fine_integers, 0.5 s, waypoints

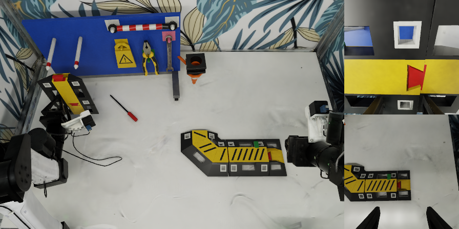R 249 -316 219, 58 -1 -82, -1 -100 0, 64. L 428 377 129, 100 5 -3, -3 0 -100, 48. Camera -10 -2 861, 48 2 -88, 1 -100 -2
24850,-31596,21903,29912,-199,9527,6355,42820,37708,12939,-12601,11907,-11568,4763

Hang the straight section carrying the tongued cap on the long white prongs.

24851,-31597,21905,29906,-198,9542,6330,43174,37701,14103,-12333,11606,-11749,3581
